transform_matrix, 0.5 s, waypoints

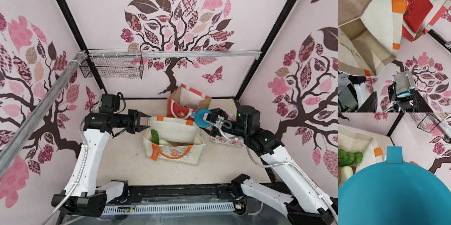R 248 -117 360, 61 71 -37, 76 -38 53, 81. L 249 155 354, 35 -77 -54, 74 -13 66, 40. Camera -131 68 878, 64 -2 -77, -3 -100 1
right matrix: -0.235 0.759 0.607 0.248 0.600 -0.377 0.705 -0.117 0.764 0.530 -0.367 0.360; gripper: 0.081
left matrix: 0.574 0.742 0.347 0.249 0.629 -0.129 -0.767 0.155 -0.524 0.658 -0.541 0.354; gripper: 0.040

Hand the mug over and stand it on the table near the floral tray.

right matrix: -0.004 0.689 0.725 0.254 0.522 -0.617 0.589 -0.254 0.853 0.380 -0.357 0.285; gripper: 0.071
left matrix: 0.536 0.768 0.349 0.251 0.659 -0.123 -0.742 0.161 -0.527 0.628 -0.573 0.340; gripper: 0.041
